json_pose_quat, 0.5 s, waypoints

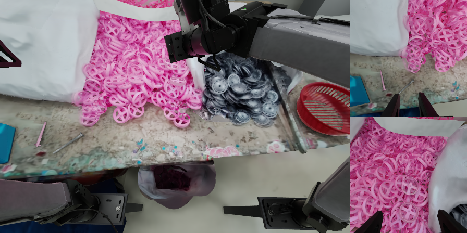R 431 43 249, 76 32 -57, 39 -92 1, 77. L 280 437 305, 48 -2 -88, -1 -100 2, 27. Camera 6 52 522, 53 1 -85, 2 -100 0
{"right": {"position": [0.431, 0.043, 0.249], "rotation": [0.089, -0.869, -0.178, -0.453], "gripper": 0.077}, "left": {"position": [0.280, 0.437, 0.305], "rotation": [0.009, 0.969, -0.001, 0.248], "gripper": 0.027}}

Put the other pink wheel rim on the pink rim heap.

{"done": true}
